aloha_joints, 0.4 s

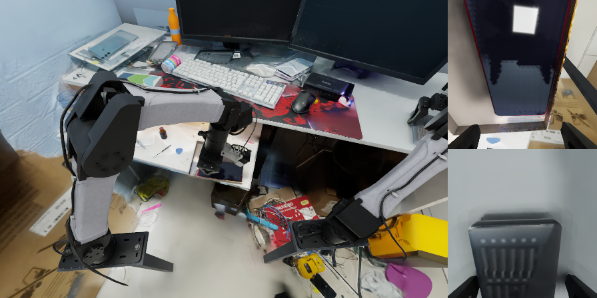R joints -55 130 134 -88 -2 -20, 268 -682 167, 10 -6 -99, -57 -82 0, 88. L joints -54 121 95 -70 -6 50, 239 22 57, 3 17 -99, -97 25 1, 83. Camera -89 14 578, 59 -7 -81, -7 -100 3
[-0.940, 2.119, 1.651, -1.216, -0.111, 0.870, 0.90, -0.963, 2.268, 2.345, -1.531, -0.029, -0.357, 0.95]

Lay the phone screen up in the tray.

[-0.941, 2.110, 1.652, -1.224, -0.116, 0.869, 0.89, -0.959, 2.258, 2.331, -1.524, -0.030, -0.354, 0.95]
